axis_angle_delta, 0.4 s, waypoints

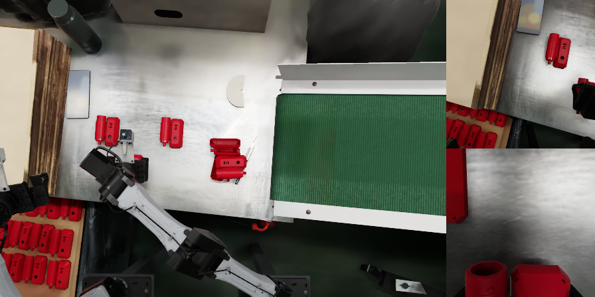R 372 196 40, 35 10 -93, -3 -99 -12, 70. L 308 368 294, 49 9 -87, 17 -98 -1, 94. Camera 286 -92 1083, 12 1 -99, 0 -100 -1

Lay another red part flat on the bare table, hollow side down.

right position: 0.0 -1.2 -2.2; rotation: -0.91 0.07 -0.40 3.0; gripper: 5.9
left rotation: -0.95 0.29 0.05 0.3; gripper: 9.4
